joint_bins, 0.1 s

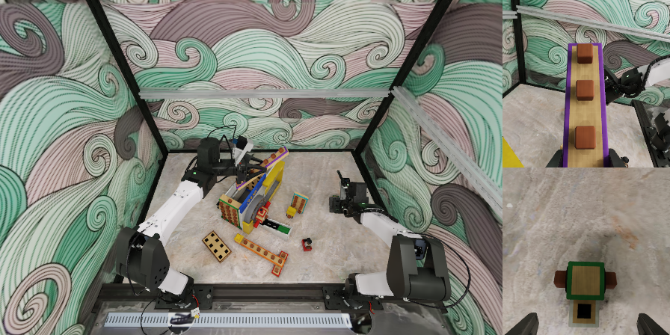R joints -5 81 42 -13 1 -2, 352 -336 73, 60 -7 -80, -6 -100 4, 75. L joints -21 87 75 -1 63 1, 329 23 357, 12 -99 -10, -98 -13 17, 31. Camera -116 52 876, 65 1 -76, 0 -100 -1

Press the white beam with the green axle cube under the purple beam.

128 132 136 116 128 129 200 128 128 128 128 128 128 0
